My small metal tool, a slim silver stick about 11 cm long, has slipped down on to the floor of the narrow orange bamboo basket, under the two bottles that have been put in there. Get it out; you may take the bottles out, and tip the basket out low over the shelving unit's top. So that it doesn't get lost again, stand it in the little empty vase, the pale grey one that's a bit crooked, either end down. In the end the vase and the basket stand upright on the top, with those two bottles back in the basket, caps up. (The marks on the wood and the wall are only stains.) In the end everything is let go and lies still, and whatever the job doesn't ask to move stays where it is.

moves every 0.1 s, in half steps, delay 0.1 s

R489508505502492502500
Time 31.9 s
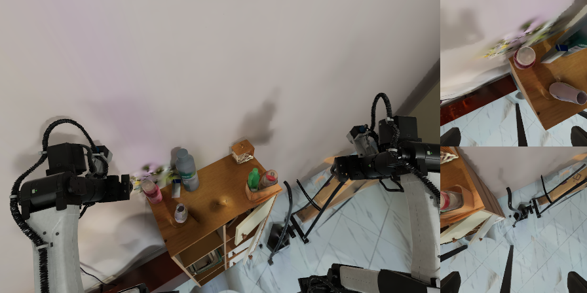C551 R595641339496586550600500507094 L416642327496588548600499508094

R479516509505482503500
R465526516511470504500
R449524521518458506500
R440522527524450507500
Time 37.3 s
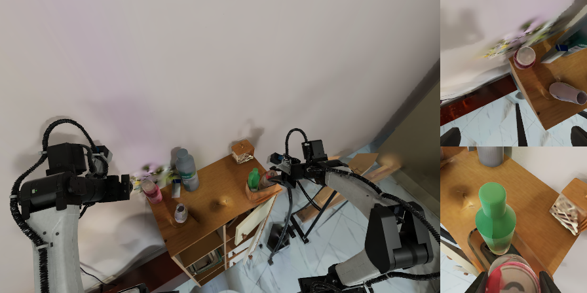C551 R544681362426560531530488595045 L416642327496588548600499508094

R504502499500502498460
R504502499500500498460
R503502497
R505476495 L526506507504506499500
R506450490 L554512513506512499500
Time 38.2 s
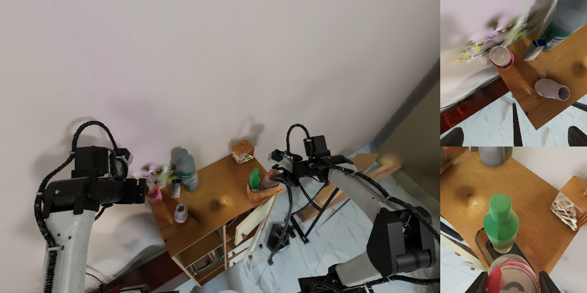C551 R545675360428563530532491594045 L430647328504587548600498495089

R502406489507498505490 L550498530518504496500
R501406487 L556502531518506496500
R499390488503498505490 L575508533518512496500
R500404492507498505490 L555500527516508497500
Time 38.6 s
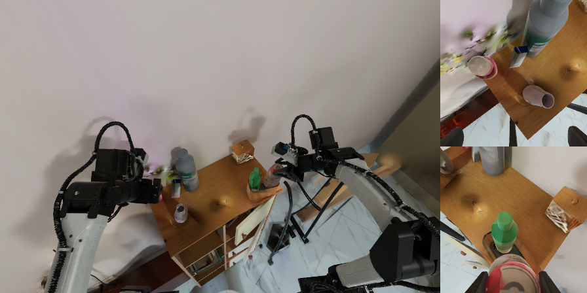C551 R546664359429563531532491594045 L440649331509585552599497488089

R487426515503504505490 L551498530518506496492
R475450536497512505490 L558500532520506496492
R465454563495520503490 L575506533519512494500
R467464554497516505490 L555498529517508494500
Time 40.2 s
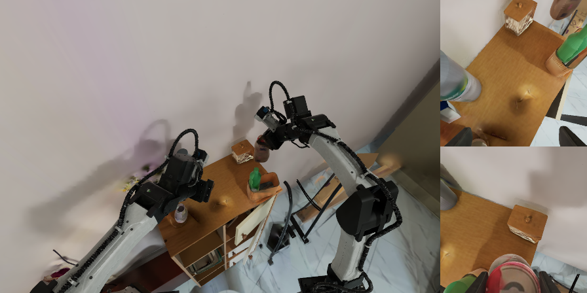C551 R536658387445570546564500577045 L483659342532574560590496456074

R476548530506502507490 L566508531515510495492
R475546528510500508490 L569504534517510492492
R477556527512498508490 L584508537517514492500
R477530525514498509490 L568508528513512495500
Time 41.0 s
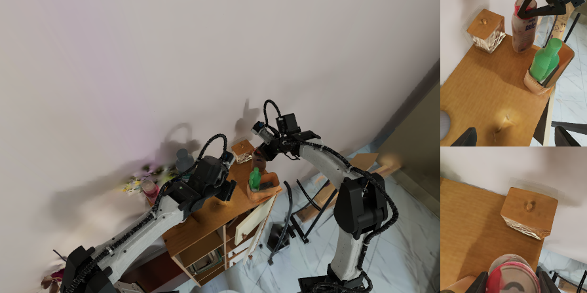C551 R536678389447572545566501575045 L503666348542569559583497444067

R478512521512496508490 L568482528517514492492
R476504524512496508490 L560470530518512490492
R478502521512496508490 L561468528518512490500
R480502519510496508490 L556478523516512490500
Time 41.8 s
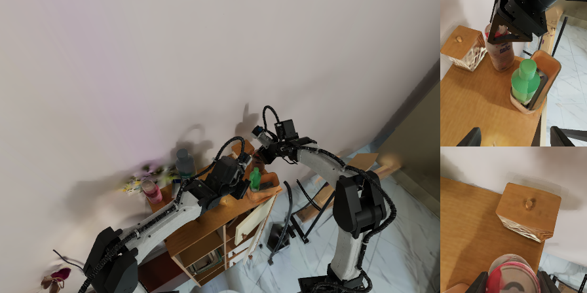C551 R535684390447570547566500575045 L516670352549565559577499437059

R482506510505494505490 L538478516511508494500
R482508510503494505490 L538480516511508494500
R483510508503494505490 L532478514511508494500
R483508508503494505490 L525478511509506494500
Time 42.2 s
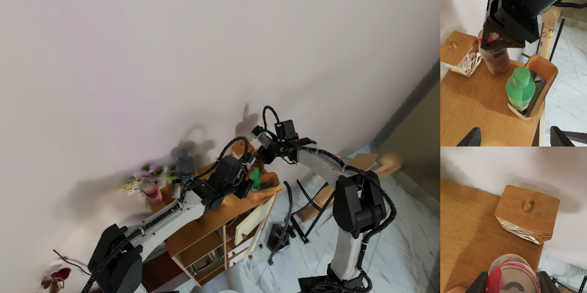C551 R535684391447569548566499575045 L519670352550563559576500435059

R483508506501494504490 L521478510509506494500
R482508504501494504490 L521480510509504494500
R484508503501494504490 L519480510507504494500
R484508503501496504490 L519480510507504494500
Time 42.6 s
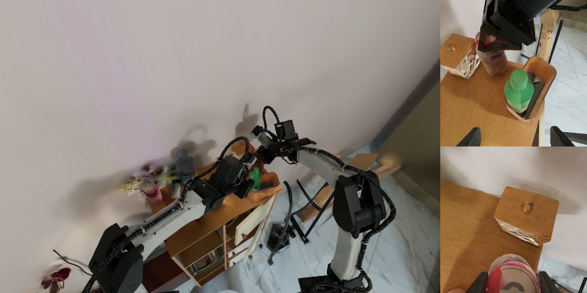C551 R535684392446569549566499575045 L520669353551563559575500434059

R486508501 L516482509507504494500
R489508498 L511488506505502497500
R493508497 L507494503
R497510495
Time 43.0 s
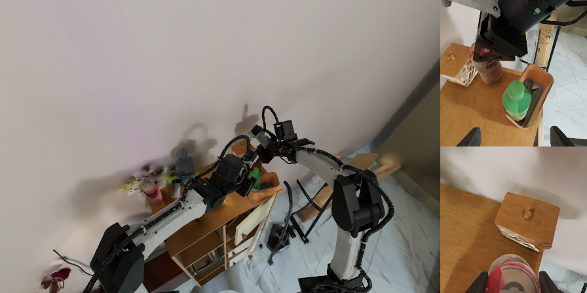C551 R533684393444567550565498576045 L522667354553560560574500433059

R499508494
R499508494
R501508494
R501508494
R501508494
R501508494
R501506494
R501508494
R501506494
R501506494
R501506494
R501506496
R501506496
R501506496
R501506496496500499529 L506508509
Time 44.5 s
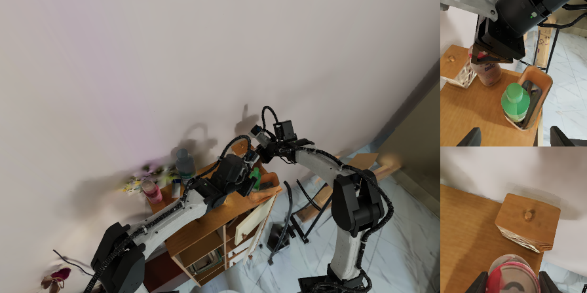C551 R533684393444566550565498576045 L522667354554559560574501433059

R501506496496500499529 L516514517
R500504498498500498526 L527524531
R503478512509500502500 L535532539
R523436511517502504509 L540530544
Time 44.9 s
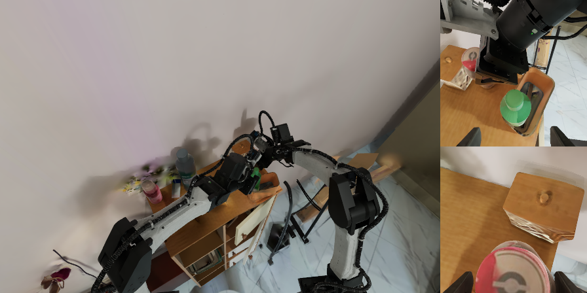C551 R532691389445573542564504577072 L525670357553561559574501433059

R540412504518502506509 L541528546
R555400490510512506513 L528512533
R570394483500520508508 L514498517
R560420485490528508505 L505490505
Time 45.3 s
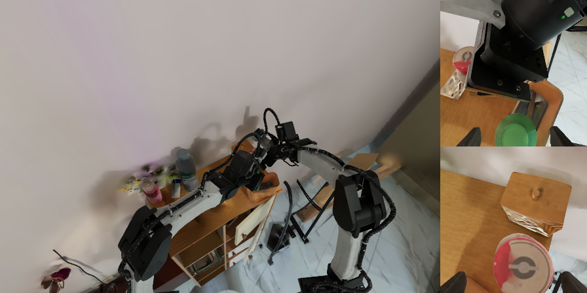C551 R537685388446572543567505574086 L530676363552562559574501433059

R549450489477534509500 L503486505
R538468496473538510500 L503486503
R537472502473542510500 L503488503
R540480506471544508500 L502490502503500495460
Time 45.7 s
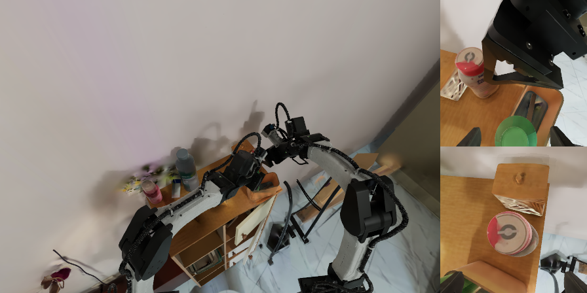C551 R544681384449576541576517562089 L531676363553561559574501433059

R543486509471546506500 L500492502502500498460
R545492511469546507500 L500496500500500498460
R544498507466546505500 L498498498500500500480
R542500503466546505500 L498498498500500500482
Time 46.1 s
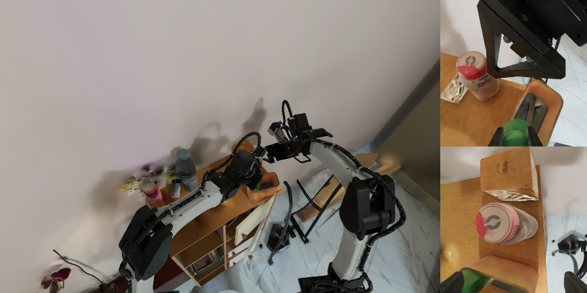C551 R548680383453581536586531542089 L531675364553560560574501433020

R540498504468546505500 L500498498500500500482
R535498501468546505500 L498498498500500500482
R533498501468546505500
R531498499468546503500 L498472498
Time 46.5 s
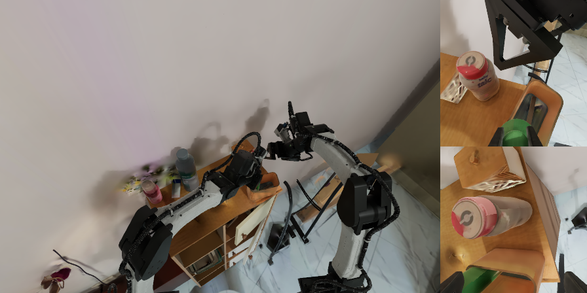C551 R551682381457586529590540516089 L531675364553560560574501433020

R528500498466544503500 L498444498
R526500496470542502500 L498416498
R522500497474538504500 L500390500
R520498496476534503500 L500380498
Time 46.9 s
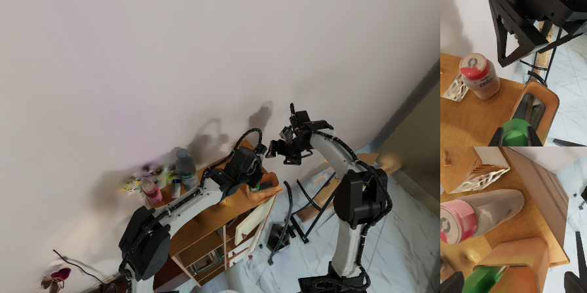C551 R553684378460589520590543491089 L531670363553562559574501433020

R516496499480532502500 L495382495
R515494501480532504500 L492390492
R512496497480530504500 L490396492
R510496498479532505500 L465420489498494500490
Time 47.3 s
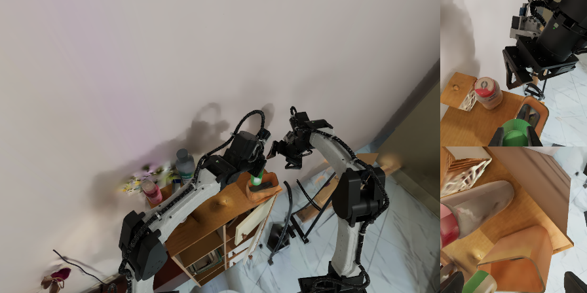C551 R554685376461591514587541472089 L532651364554559560574501433020

R508498498479532505500 L442450488497488503490
R508496498480530504500 L425482486493484506490
R507496496480530504500 L406482482495480503490
R505496497481530506500 L396468482500478498490
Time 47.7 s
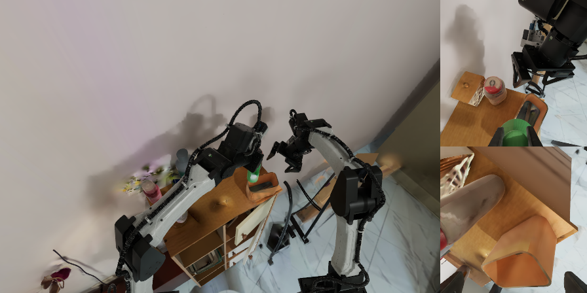C551 R554687374461592507581538455089 L526645362551561560576501435020

R505496497481530506500 L393460480505476495490
R503498497479530507505 L396458482507476494490
R503500495479530505505 L400464483507476494490
R503500495479530505500 L403468486507476494490
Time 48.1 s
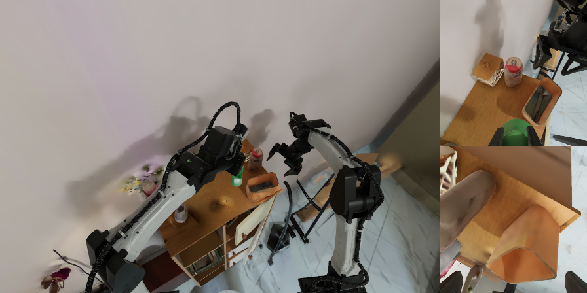C551 R553688371459591502572534440092 L510644359544563564582501443020

R503498493479530505500 L403472486507474494490
R503498493479530505500 L403474486507474494490
R503502493477530505500 L403474486507474494490
R502504491477530505500 L403474486507476496490
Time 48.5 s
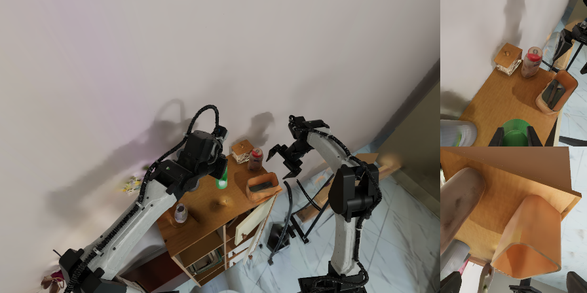C551 R552688369457590496563527427093 L495643356537563568588501452020

R502506489477530505500 L401476487507476496490
R501506487475530506500 L400480483505476497490
R503510485473530506500 L402484480503476497490
R503510485472530504500 L404486480504476499490
